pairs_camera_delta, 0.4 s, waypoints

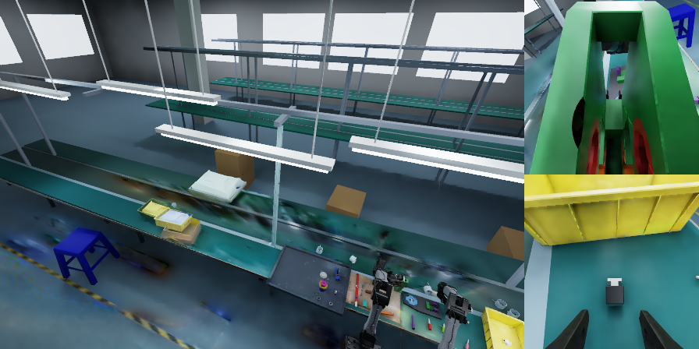R 1353 968 1667, 65 75 -11, -61 44 -66, 53. L 970 775 1733, 90 44 5, -33 74 -59, 27. Camera 1754, 0 -84 -54

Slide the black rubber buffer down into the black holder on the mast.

R: position x=+11 y=+16 z=+3 rotation rx=+0.3 ry=-0.3 rz=-0.1 grip=+1 | L: position x=+0 y=+0 z=+0 rotation rx=-0.1 ry=+0.1 rz=+0.0 grip=-27
